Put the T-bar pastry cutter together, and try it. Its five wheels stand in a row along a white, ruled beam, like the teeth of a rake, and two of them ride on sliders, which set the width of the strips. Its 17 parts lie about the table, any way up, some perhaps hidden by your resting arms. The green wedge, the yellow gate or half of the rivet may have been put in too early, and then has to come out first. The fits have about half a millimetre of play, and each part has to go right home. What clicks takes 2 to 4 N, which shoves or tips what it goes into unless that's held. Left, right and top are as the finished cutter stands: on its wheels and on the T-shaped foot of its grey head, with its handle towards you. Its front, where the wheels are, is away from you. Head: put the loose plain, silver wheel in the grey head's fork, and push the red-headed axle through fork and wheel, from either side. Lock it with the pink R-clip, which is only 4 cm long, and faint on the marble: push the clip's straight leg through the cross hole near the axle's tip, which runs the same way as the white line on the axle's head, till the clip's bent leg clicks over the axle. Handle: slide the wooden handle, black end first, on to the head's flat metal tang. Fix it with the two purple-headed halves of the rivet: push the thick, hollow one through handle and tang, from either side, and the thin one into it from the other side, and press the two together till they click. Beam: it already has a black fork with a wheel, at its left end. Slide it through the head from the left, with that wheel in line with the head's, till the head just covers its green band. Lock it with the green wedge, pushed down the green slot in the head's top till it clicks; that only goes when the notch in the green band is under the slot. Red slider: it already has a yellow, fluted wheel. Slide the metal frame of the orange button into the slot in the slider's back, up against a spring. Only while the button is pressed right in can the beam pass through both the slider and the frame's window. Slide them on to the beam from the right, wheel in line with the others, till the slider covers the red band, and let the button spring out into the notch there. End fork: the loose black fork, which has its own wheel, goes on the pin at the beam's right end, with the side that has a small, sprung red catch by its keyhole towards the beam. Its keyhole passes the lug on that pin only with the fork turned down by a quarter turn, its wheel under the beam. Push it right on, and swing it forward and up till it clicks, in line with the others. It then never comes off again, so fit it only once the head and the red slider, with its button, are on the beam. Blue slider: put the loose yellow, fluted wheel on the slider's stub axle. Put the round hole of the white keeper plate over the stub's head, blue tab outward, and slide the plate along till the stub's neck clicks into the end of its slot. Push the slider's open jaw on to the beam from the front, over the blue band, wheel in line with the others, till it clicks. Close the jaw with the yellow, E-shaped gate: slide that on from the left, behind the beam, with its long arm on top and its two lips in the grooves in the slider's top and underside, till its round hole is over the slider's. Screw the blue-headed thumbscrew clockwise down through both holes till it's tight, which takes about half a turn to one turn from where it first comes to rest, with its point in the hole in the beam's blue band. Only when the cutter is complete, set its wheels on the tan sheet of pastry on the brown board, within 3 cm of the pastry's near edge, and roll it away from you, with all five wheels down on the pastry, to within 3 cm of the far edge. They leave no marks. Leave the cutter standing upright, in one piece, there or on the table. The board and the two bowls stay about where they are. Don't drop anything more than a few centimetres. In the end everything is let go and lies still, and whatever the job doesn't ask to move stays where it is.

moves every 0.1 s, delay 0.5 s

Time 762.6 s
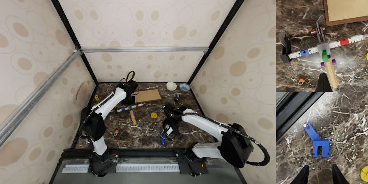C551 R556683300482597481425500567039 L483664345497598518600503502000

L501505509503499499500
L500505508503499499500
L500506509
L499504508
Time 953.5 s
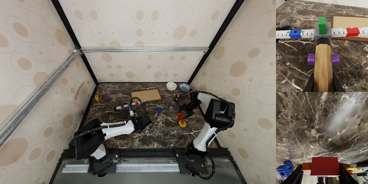C551 R597689334460589478544498410058 L489676331474558577595503529028

R502497502
R502497501
R501497501
R501497501
R495493500505498498490 L500493503500503500490
R489490499508495497490 L499487506499506500490
R479484496514492496490 L499479510498512499490
R473482496519489495490 L499475515496516498490
R470481497522488494490 L500478517494521499490
R470482500523488494490 L503483517492526500490
R471484503524489494490 L507487518491530500490
R471485504524489494490 L511487519491532499490
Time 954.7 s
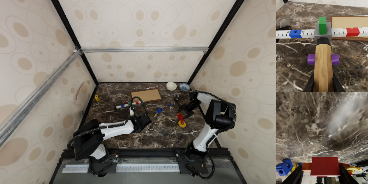C551 R593686332462591481548501412058 L489673333476557579597505525028

R471484506524489493490 L515486519492534497490
R471483508525489494490 L520482520493536495490
R471482509525490494490 L524475523495537492490
R471482509525491494490 L526469524496537490490
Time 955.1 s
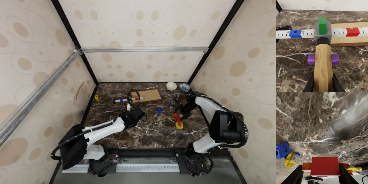C551 R582679328469595494561515422058 L484664339487561578599508510028

R469481510525491494490 L526470523497537489490
R469480512526491495490 L527474521496538490490
R469479513527491495490 L527481520495539491490
R469478514527491495490 L527482518495539491490
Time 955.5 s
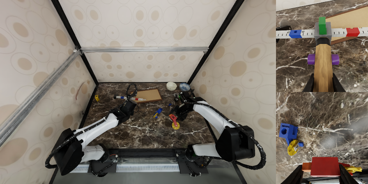C551 R571674325473596509574527438058 L480664345501571570598513486028

R467477516528491496490 L526481518496539489490
R467476517528492496490 L526479517496539488490
R466474518529492497490 L525479517497539487490
R465472519529492498490 L526480516497539487490
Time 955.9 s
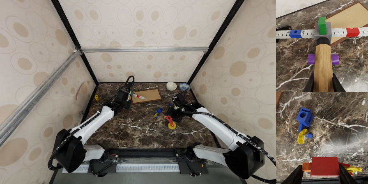C551 R560668322476594524584532456058 L479658353518576562592509462028

R463470520530492499490 L525483513496539486490
R462468521530492499490 L524485512495538486490
R460467522531491499490 L523488509495537485490
R458466524531490499490 L522490507494536484490
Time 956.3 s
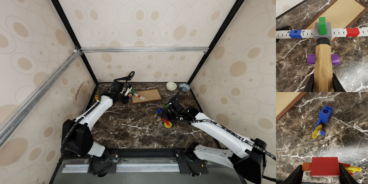C551 R549664320477589538591534477058 L478656360531582547579505439028

R455465527531490500490 L523494501494531483490
R455464529529491501490 L523496497494526483490
R462465528525494503490 L524495491495520482490
R468467530521496505490 L525490490496514481490
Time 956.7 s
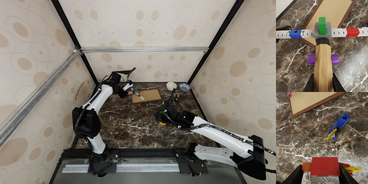C551 R538659320474581553595532497058 L478655369541586531559501419028

R474470531518498506490 L525486492498510480490
R476474531515498506490 L525484494498507480490
R478476529514499506490 L525484497499505480490
R481476527512500506490 L525485498499504480490
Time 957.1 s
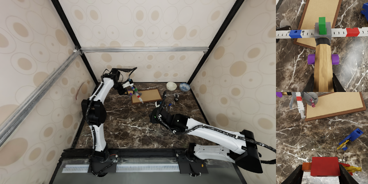C551 R528656323471571564596524516058 L477658372544588516540496408028

R482476525512500507490 L525486498499504480490
R485476522510501508490 L525486498499504480490
R487478522510501508490 L525486498499504480490
R488479522509502508490 L525486498499504480490
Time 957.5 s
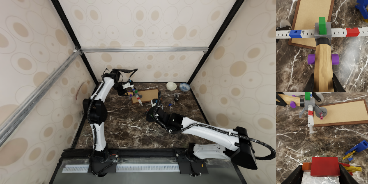C551 R523655327469567567595522523058 L477658371544589512536495407028

R487480523508502508490 L525486498499504480490
R487480522508501508490 L524486498499504480490
R487479520508501508490 L522487498499504482490
R488479517507501508490 L520489498498504484490
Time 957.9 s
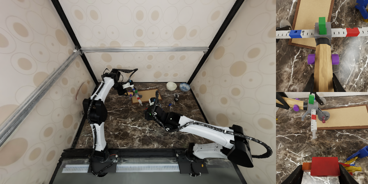C551 R521654329468565569595521525058 L477658371544589512536495407028

R488479515507501508490 L519490497498504485490
R489480514507501508490 L519490497498504485490
R490481514507501507490 L519488496499503486490
R490481514507501507490 L519488496499503486490
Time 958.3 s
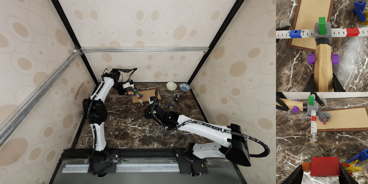C551 R520655332469564570595520524058 L478657371549587513535494407028

R490481514507501507490 L519488496499503486490
R490482514507501507490 L519488496499503486490
R490482514507501508490 L519488496498503486490
R491483512506501507490 L519488495498503486490
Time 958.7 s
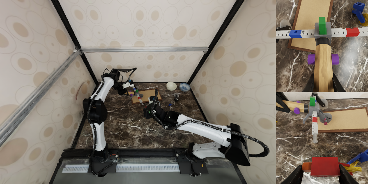C551 R520654332468564570595520524058 L478658371549586512535493407028

R492484511506501507490 L519488495498503486490
R492485510505501506490 L519488495498503486490
R492485510505501506490 L519488495498503486490
R492485510505501506490 L519488495498503486490
R492486510505501506490 L518489496498503487490
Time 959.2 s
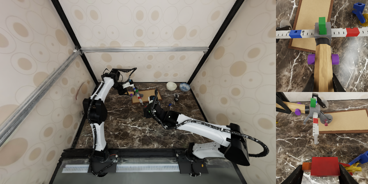C551 R519653333468563571595521525058 L478658371549586512535493406028

R493486510505501506490 L516490496499503488490
R493487509505501506490 L513491497499502490490
R494488508505501505490 L512492497499502491490
R494488507504501505490 L511492497499502491490
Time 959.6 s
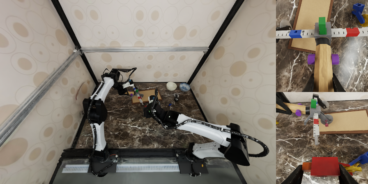C551 R519653333468563571595521525058 L479657371551585512534493406028

R495489507504501505490 L511493497499502492490
R495489507504501505490 L511493498499502492490
R495489507504501505490 L510493498499502492490
R495489507504501505490 L510493498499502492490
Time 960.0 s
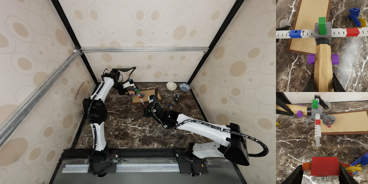C551 R519652334467562571594522525058 L480657371554584511533491406028

R495489507504501504490 L511493498499502492490
R495491506504500504490 L510493498499502492490
R497493505503500503490 L510493498499502492490
R498495504 L510493498499502492490
R499497503 L510493498499502492490
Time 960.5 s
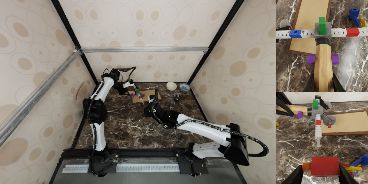C551 R518652334467561572594523525058 L480657371554584511533491406028

R499497502 L510493498499502492490
R499498502 L510493498499502493490
R499498501 L508495498499501494490
R499498501 L505496498500501496490
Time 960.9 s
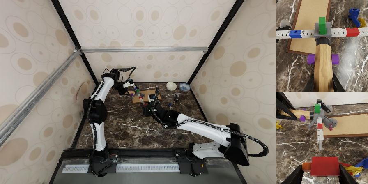C551 R518650335465559573594524525058 L480657371554584511533491406028

R499498501 L504498498
R499498501 L503498498
R499498501 L503498498
R499498501 L503498498
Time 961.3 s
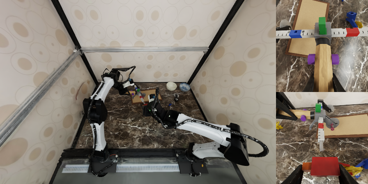C551 R517650335465559573594525525058 L482655371558581510532489406028

L502498498
L502499498
L502499498
L502499498
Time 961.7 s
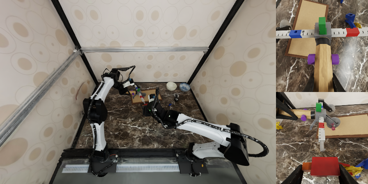C551 R517650336465558573594525525058 L482655371558581510532489406028

L502499498
L502499498
R500501503499500501490 L502499498
R500502505497500503490 L502499498
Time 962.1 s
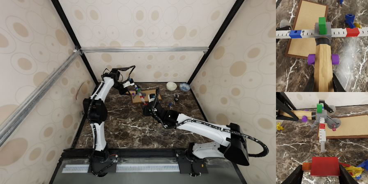C551 R517650336464558574593525525058 L483655371559580510532489406028

R499503507496499504490 L502499498
R496504507495499505490 L502499498
R494504504496498505490 L501499498
R494502502497498504490 L501499498
R494499500498499504490 L502499498
R495499500499499503490 L502499498
R496499500 L502499498
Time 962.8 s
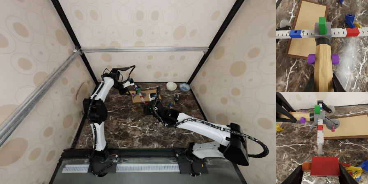C551 R518650338464558573593527524058 L483655371559580510532489406028

R496499500 L501499498
R497500499 L502499498
R497500499 L501499498
R497500499
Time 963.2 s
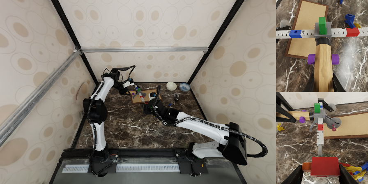C551 R518651338462559571592529525058 L483655371559580510532489406028

R497500499 L501500498
R498500499 L501500498
R498501499 L501500498
R498500499 L501500498
R498500499 L501499498
L501499498
R498500500 L501497499
L501497499
L500497499
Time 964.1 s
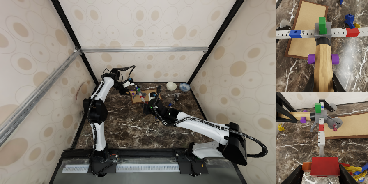C551 R517650338461559571592530525058 L483655371559580510531489406028

L500497499
R498501503499501500490 L500497499
R497502505499502499490 L500497499
R498501505 L500497499
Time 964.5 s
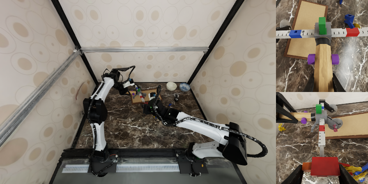C551 R517650338461559571592530525058 L483656371559580510531488406028

R500500503 L500497499
R503500501 L500497499
R503500501 L500497499
R503500501 L500497499
R503500501 L500497499
